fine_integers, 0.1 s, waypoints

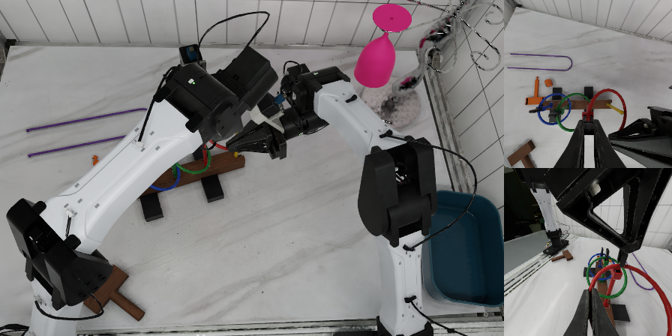R 359 -7 183, -34 93 -14, 94 34 -1, 6. L 383 49 236, 52 17 -84, 31 -95 0, 12. Camera 0 11 849, 42 -7 -90, -3 -100 6
35887,-716,18317,-10341,-14645,-8933,644,38293,4876,23646,-28933,-4560,-8609,1233

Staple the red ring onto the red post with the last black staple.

35672,-637,17759,-10325,-14663,-8906,0,38023,4991,23152,-28883,-4482,-8409,140
